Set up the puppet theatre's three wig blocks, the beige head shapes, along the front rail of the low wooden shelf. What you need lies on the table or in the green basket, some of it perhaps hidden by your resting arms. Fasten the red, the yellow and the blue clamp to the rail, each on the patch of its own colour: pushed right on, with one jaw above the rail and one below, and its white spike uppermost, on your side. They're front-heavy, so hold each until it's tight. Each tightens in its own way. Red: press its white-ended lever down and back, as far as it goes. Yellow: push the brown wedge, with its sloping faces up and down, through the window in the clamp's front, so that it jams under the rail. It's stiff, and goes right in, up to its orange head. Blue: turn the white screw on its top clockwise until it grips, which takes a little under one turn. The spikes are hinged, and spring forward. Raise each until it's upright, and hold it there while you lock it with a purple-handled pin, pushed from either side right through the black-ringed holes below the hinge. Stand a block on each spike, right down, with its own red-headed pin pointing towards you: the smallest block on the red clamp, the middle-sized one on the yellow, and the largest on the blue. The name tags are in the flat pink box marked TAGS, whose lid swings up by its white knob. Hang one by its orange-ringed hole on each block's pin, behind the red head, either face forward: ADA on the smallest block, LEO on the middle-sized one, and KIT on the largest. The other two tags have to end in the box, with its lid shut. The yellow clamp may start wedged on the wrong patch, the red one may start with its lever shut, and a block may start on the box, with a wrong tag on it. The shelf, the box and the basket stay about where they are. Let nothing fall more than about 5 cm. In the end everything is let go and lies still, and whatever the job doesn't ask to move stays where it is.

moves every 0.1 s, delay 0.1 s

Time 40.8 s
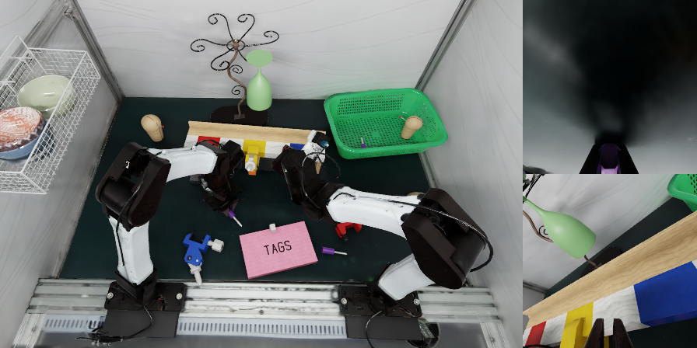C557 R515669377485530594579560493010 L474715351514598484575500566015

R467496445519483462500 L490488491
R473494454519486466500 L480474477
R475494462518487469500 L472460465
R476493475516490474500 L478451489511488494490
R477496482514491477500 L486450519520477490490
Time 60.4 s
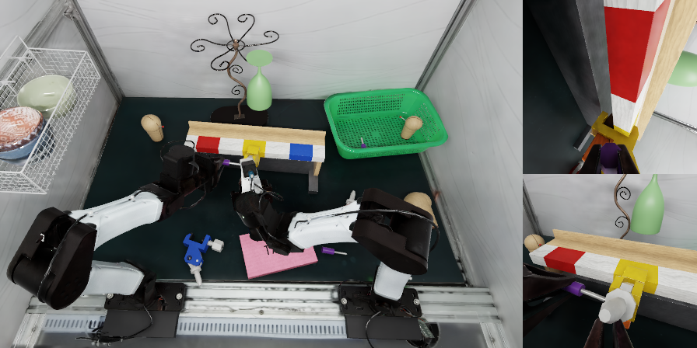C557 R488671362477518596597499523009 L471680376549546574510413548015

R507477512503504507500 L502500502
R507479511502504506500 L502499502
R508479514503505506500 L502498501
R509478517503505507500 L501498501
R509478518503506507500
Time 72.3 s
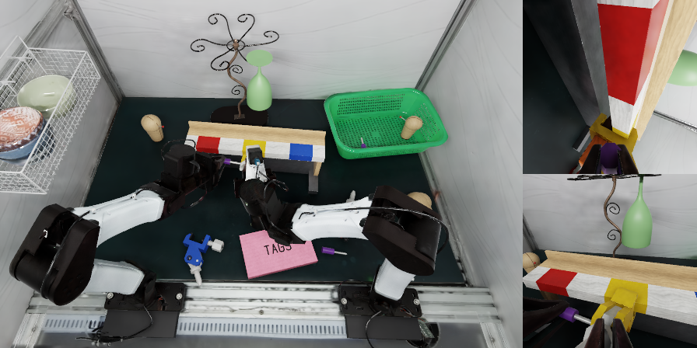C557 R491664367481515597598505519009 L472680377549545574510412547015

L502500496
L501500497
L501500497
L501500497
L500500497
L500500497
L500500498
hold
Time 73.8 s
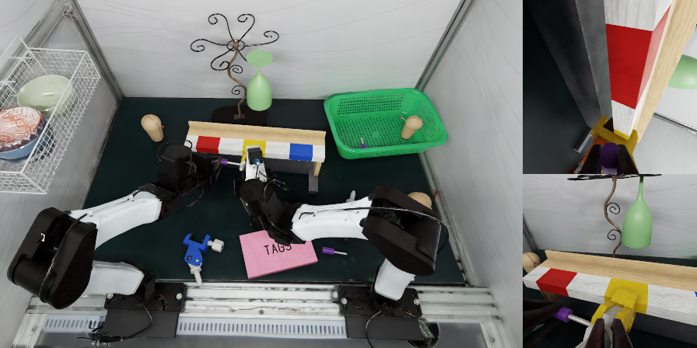C557 R491664367481515597598505519009 L469680377548546575509413548015

R500499487 L495499501
R503498482 L500498500502503500490
R505497476 L500498501
R507495475 L499498502
R508492477 L499496503
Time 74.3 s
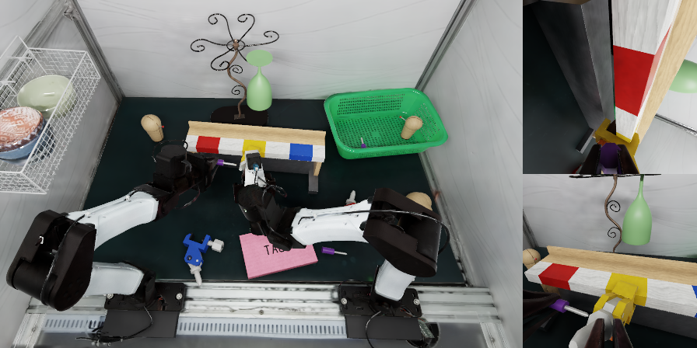C557 R490665362481515597598503519009 L467681377549547574510413548015

R510491482 L499496503
R511493489 L500496502
R511494490 L500496502
R510494490 L500497502
R510494488 L500498502
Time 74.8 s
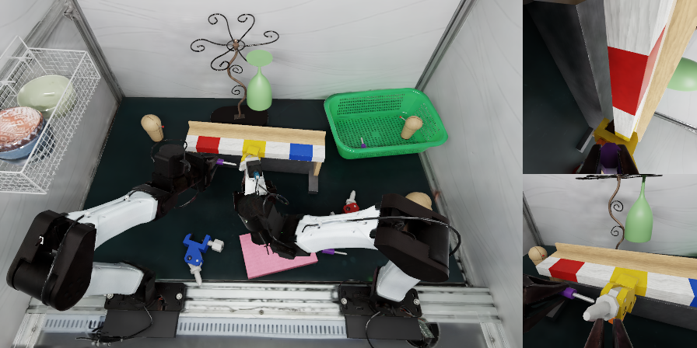C557 R491664357479515597598503520009 L467680377550545574510412547015

R510493488
R511493489
R510493492
R509494494
R509495496
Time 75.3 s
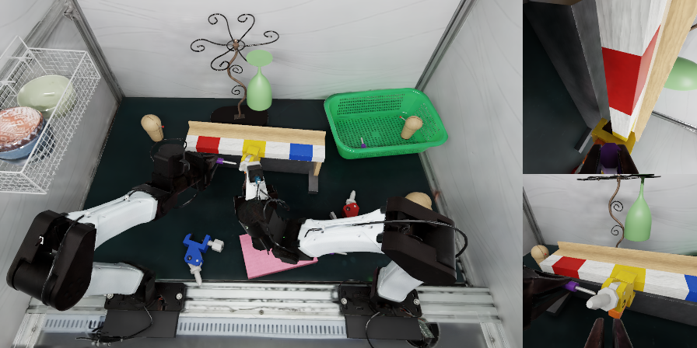C557 R491663354479515597598504520009 L467679377550545574510412546015

R508495497
R508495497
R507495497
R506495497
R504497498
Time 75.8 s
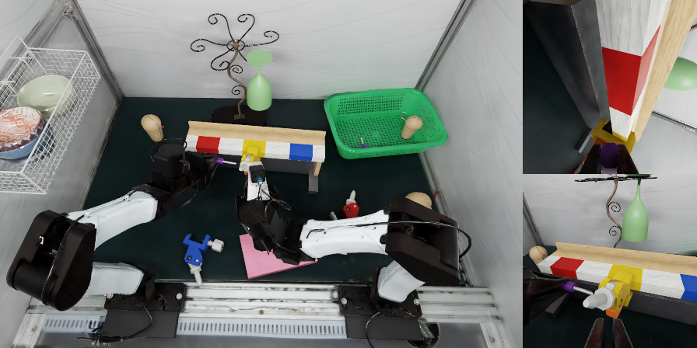C557 R492662354480515597598504519009 L467679377550545574510412546015

R502500499
hold
hold
hold
hold
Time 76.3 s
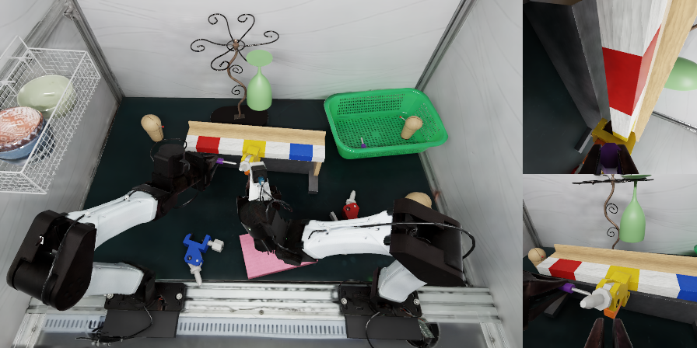C557 R493662353481514597598504518009 L467680377550545574510412546015

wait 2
R495488501499499500540
R491475502499499500540
R486448504500499501530 L494496500502501506490
R483425505500499503509 L488493500504502512490
R488414505499499502505 L477486499508506523490
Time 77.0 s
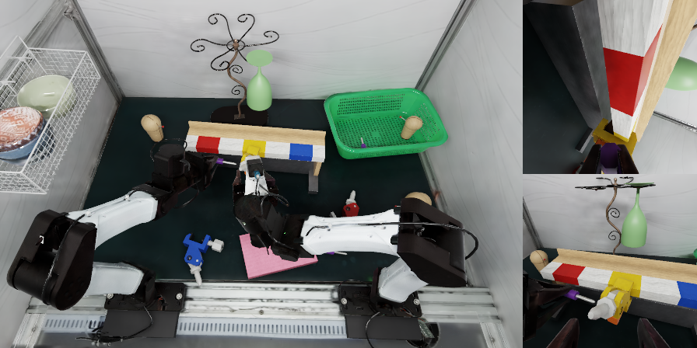C557 R491654354481515597598504518053 L466680377549546574512412546015

R495415505497500498500 L468478497512508532490
R496438507490500495500 L461473492514512539490
R494460509484500492500 L460475486513514544490
R486506512475502490500 L458481478509516547490
R480550516467504487500 L459485473507518549490
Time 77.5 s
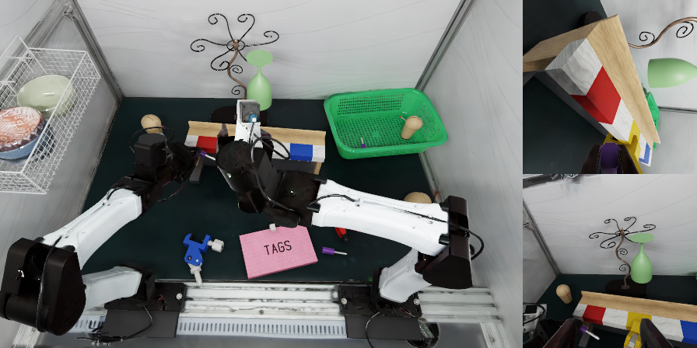C557 R486617356480516597597516517056 L454669378539548578547416528015

R483593516459510485500 L460487466505519550490
R492611512455515486500 L462488462504521550490
R511613506455524489500 L465490456502522549490
R526607499457530491500 L467491453500522549490
R533585499467528492500 L475495456498520542490
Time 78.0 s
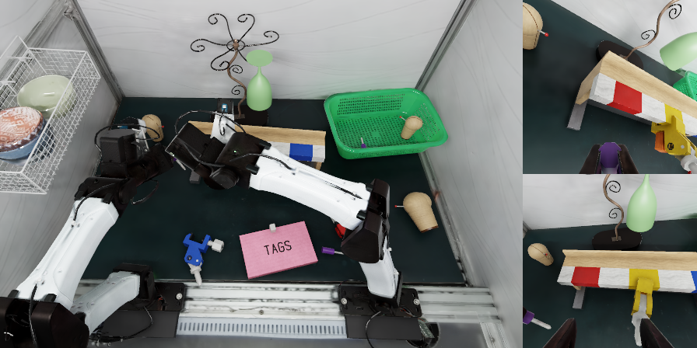C557 R478645364498558581599510496056 L438660368526556579588453505015

R534566500476523493500 L480498460497518535490
R526539499485515495500 L487504472496512524490
R515519498492508498500 L493507481496508515490
R508512498495504498500 L498505488497505508490
R506511499496502497500 L498502492498502505490
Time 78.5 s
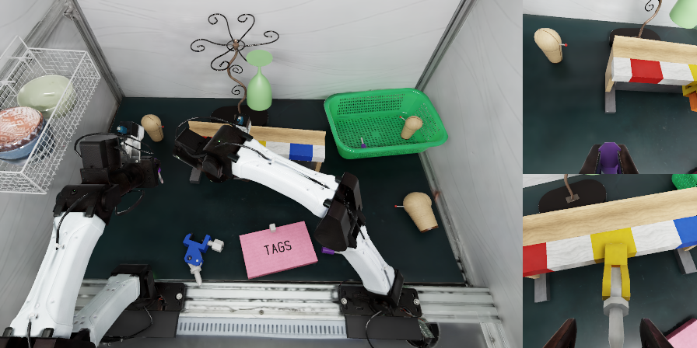C557 R486662365516575564596503472056 L432658359519563575598484488015

R505510499497501496500 L498500494499501503490
R506510500497501496500 L498498495
R505509500497501496500 L499497496
R503508501498501497500 L499497498
R501507500 L499498499
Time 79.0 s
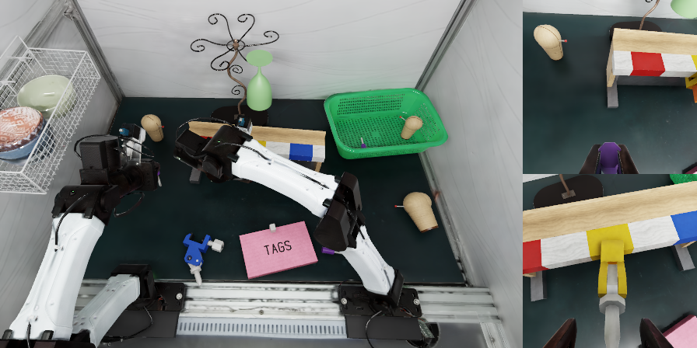C557 R487664364518576562596501471056 L432659357519565574598487487015

R500502501
R500498501
R500497501
R500497501
R500497501
R500497501
R500497501
R499497501
R499497501
R500498501
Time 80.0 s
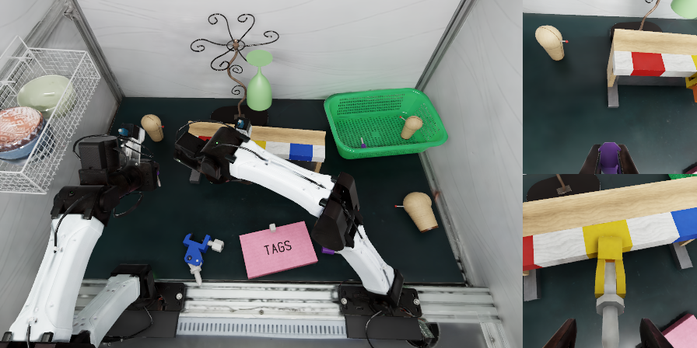C557 R487665364519577561596500471056 L432658357518565574598487487015

hold
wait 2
R503507506
R506514512500501499500
R506512512
R503507512
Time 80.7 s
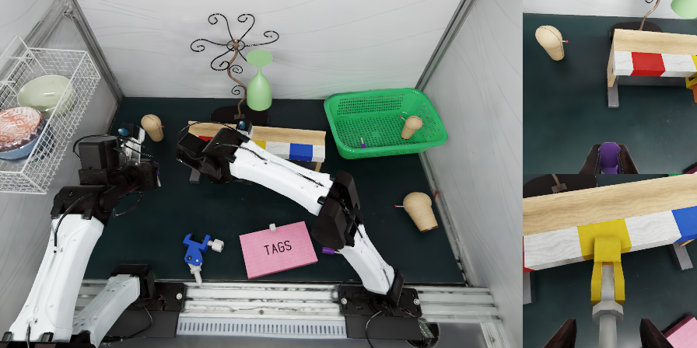C557 R488669366521577560595498469056 L432658357518565574598487487015

R500504510502499502500
R499505509502498502500
R499502508502498502500
R499498508502498503500
R499495507502498503500
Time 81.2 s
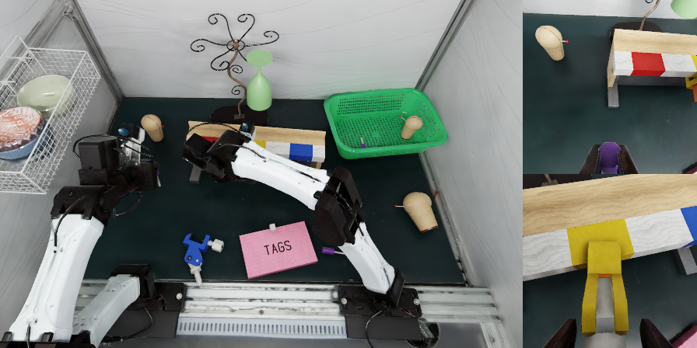C557 R490675370523577560595496468056 L432658357518565574598487487015

R500495506502498503500
R500495505502498503500
R500495505502499503500
R500493505502499503500
R499490503502499503500
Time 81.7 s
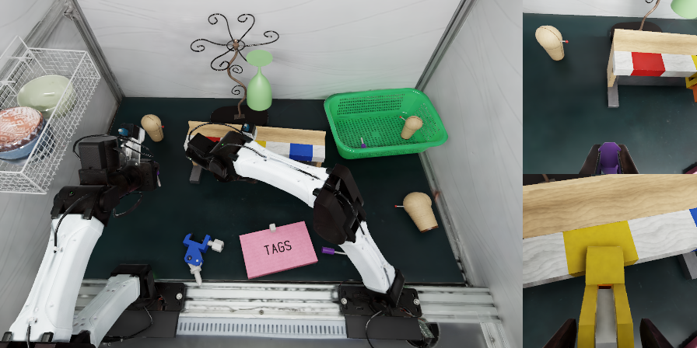C557 R490678372523577560595496469056 L432658357518565574598487487015

R500490502501499503500
R500490502502499503500
R500490502502499503500
R500490502502499502460
R500490502501499502460
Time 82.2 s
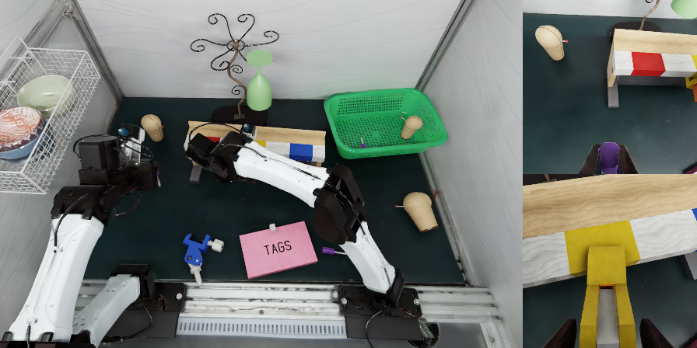C557 R490678372522577560595497469047 L432658357518565574598487487015

R501491502501499502462
R501492502501500501469
R502492502501500501469
R501492502502500501469
R501493502
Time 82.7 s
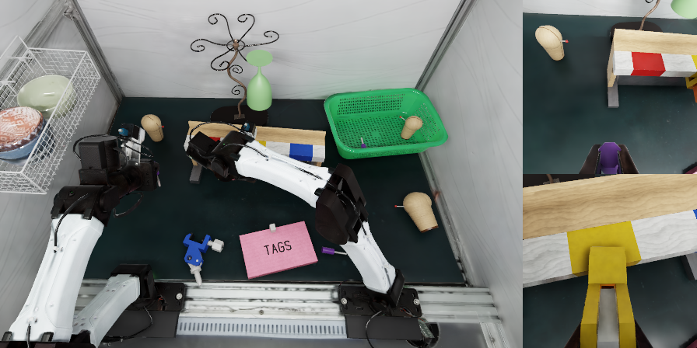C557 R490677372520577560595498470032 L432658357518565574598487487015

R501493502
R501493502
R501493502
R501494502
R501494502
R501494502
R501494502
R505495507503498500490
R509496512503495500490
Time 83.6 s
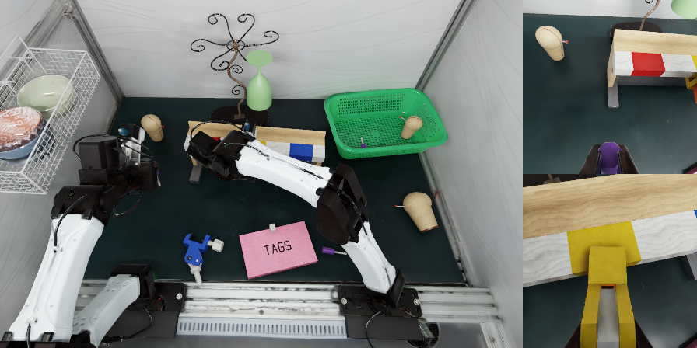C557 R490677372520578560596498471032 L432658357518565574598487487015

R512496516504491500490
R514496521505489500490
R518497524507489499490
R520497527508489498490
R524498530510491497490
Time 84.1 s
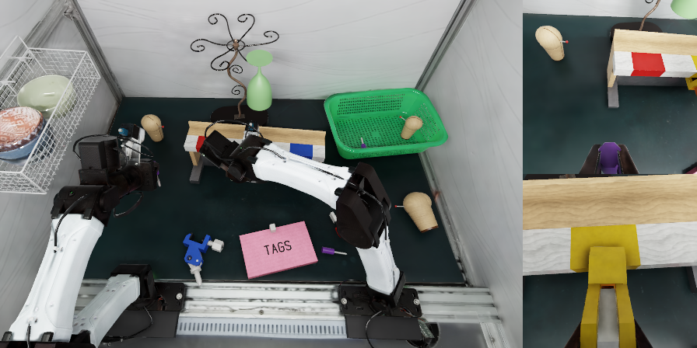C557 R492677372508578562599500487032 L432658357518565574598487487015

R526498532511493497490
R518498532510502498490
R509498532509512499490
R504497533509521500490
R500498533509527501490
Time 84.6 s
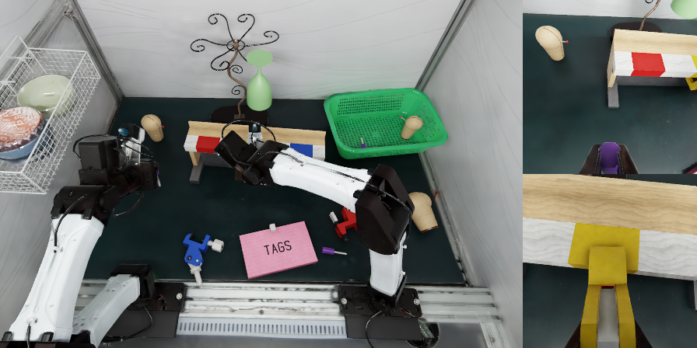C557 R495677371500577563600499500032 L432658357518565574598487487015

R498499533511531502490
R497501532514532502490
R504501533514523501490
R510501533514512501490
R515500533513503500490
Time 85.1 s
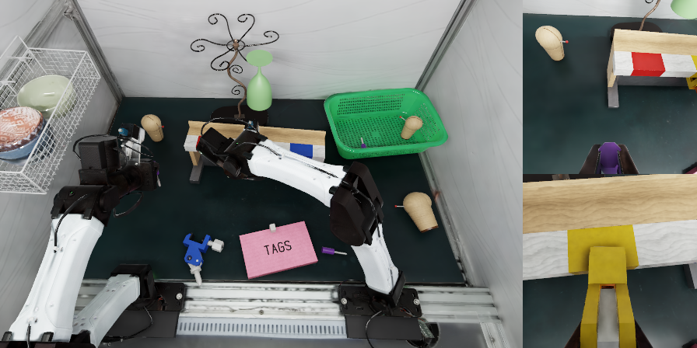C557 R492677372513579560598499480032 L432658357518565574598487487015

R518500532513498499490
R521499531512495498490
R523498531511493497490
R516498530510501499490
R509497530509509499490
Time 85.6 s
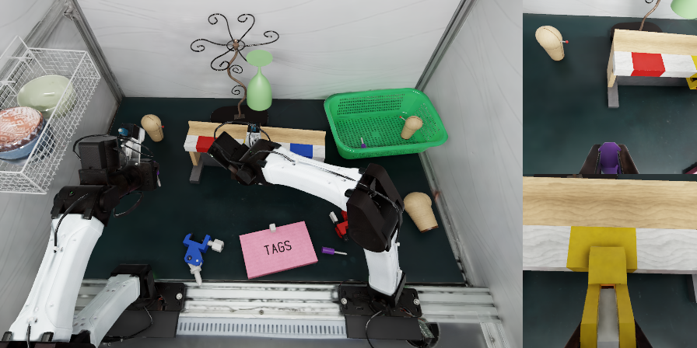C557 R494677372504577564600500494032 L432658357518565574598487487015

R507497530509513500490
R505497530509517500490
R503498530510521501490
R502499530511522501490
R506499530512516500490
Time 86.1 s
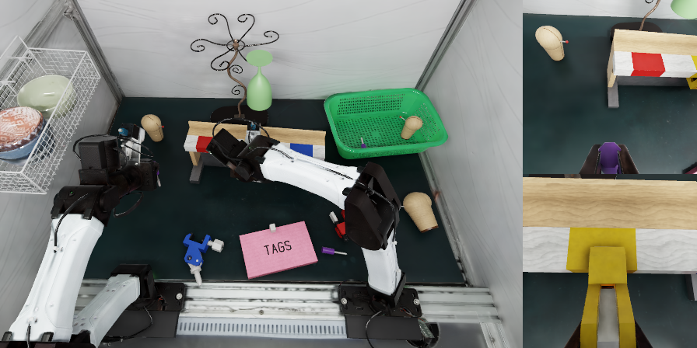C557 R494677372507578562600499490032 L432658357518565574598487487015

R511499530513510500490
R513499530513507500490
R513499530513507500490
R512499531512508500490
R512499531511509499490
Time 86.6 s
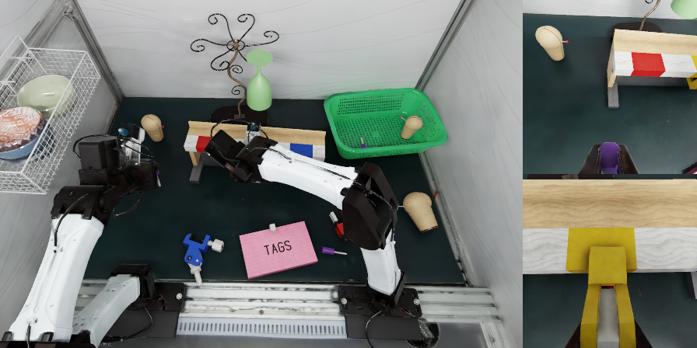C557 R494677372507577563599499489032 L432658357518565574598487487015

R511498531511509499490
R511498531511509499490
R511498531511509499490
R512498531511509499490
R512498531511509499490
R511498531511509499490
R512498531511509499490
R508499523508507500490
R504499515506505500490
R501500507503502500490
R499500499500500500490
R499500500500500500525
R499500500500500500525
R499500500500500500523
R497510499
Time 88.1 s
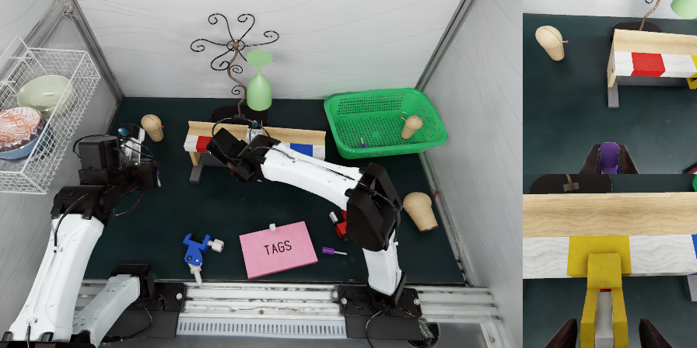C557 R495673373507575566599501488055 L432658357518565574598487487015

R492522496495498498500
R490527494493498497500
R490527494493498498500
R492525496494498498500
R495519495495498499500
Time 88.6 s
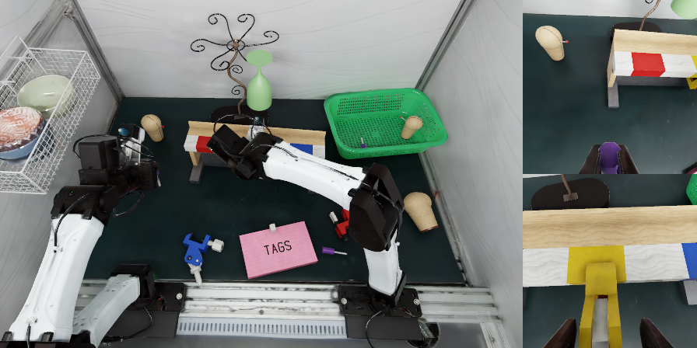C557 R495673374508574566599501487056 L432658357518565574598487487015

R496502489496499500500
R497490483
R497482477501503503500
R496476475504506506500
R498476477507510510500
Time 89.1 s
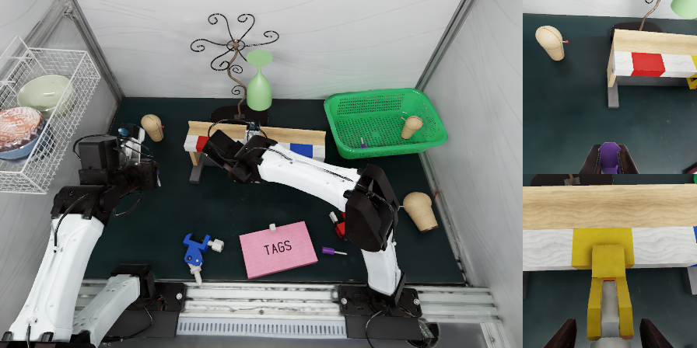C557 R493674369507577563599501488056 L432658357518565574598487487015

R502471482510513513500
R504470487512515516460
R507474489512515516460
R505481491512514516471
R500484492512512517492
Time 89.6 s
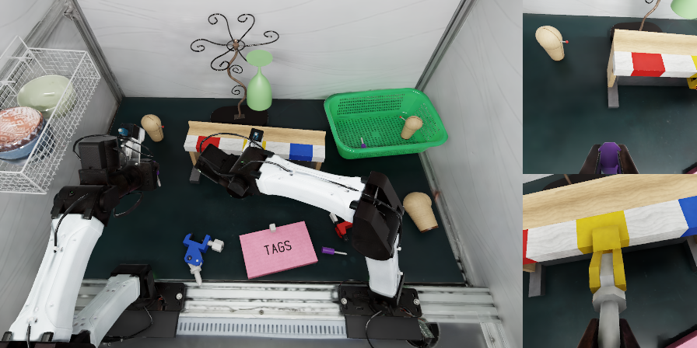C557 R491671362506574567596514476016 L432658357518565574598487487015

R499487493511508517495
R498490492510506518495
R497493490508503518495
R495497489506500517504
R494501488505495514500
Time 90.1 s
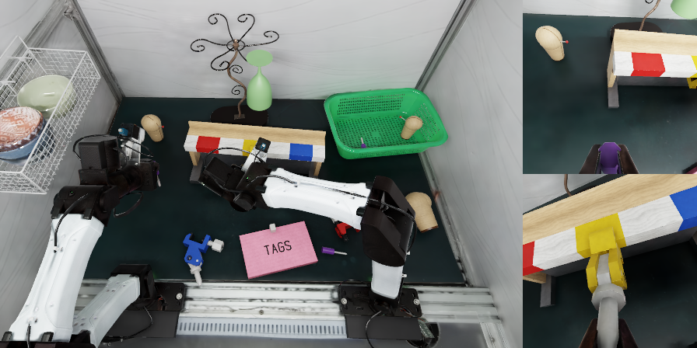C557 R492672361503565576593527473015 L432658357518565574598487487015

R492506487503491511500
R492511485503487507500
R492516484503484503500
R492519483504480499500
R493522482504477494490
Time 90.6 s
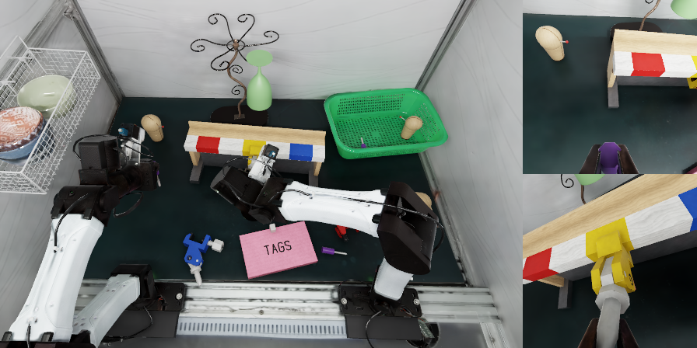C557 R492672361491556583590541482016 L432658357518565574598487487015

R493521482507475489490
R493520482510474485490
R495516482514475481490 L505503506500497495490
R496513482516476479490 L510505512499494489490
R499507482518479478490 L519511523498488479490
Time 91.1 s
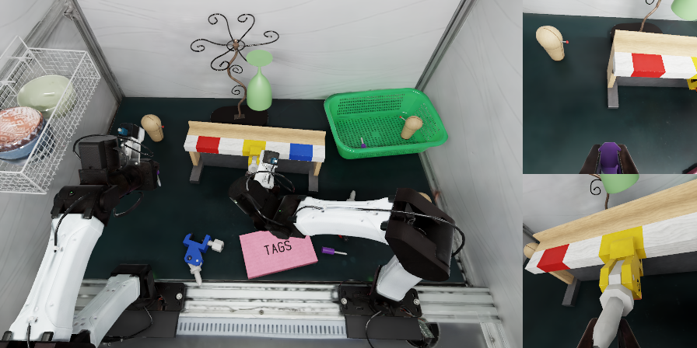C557 R492673360479542588593538504017 L432658358518564575598485489015

R501501483520482478490 L526517530497483470490
R504488489521488483507 L532524533495478462490
R504469499523493492509 L535523533495474458490
R506463501522496496506 L538519531495473455490
R500500500500500500500 L500500500500500500490
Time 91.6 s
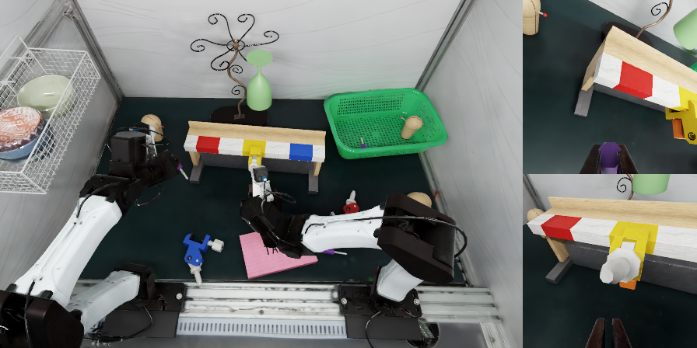C557 R493679355471534590596508528008 L444667368526563573587452510015

R500500500500500500500 L500500500500500500490
L496496496501503504490
L506500498
R500497500 L506502498
R500498500 L505502498
